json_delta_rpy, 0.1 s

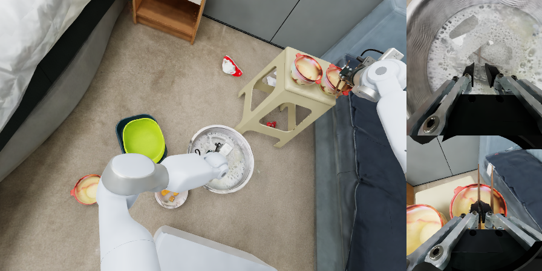R 898 -211 534, 71 -23 -66, -31 -95 1, 6. L 564 93 85, 47 -17 -87, -34 -94 0, 26. Camera 194 302 1025, 43 -11 -90, 29 -92 26

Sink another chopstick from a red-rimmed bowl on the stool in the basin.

{"right": {"position": {"x": -0.8, "y": 1.2, "z": 12.8}, "rotation": {"roll": 0.1, "pitch": -0.1, "yaw": 0.3}, "grip": 0.02}, "left": {"position": {"x": 0.8, "y": 0.4, "z": 11.6}, "grip": 0.25}}
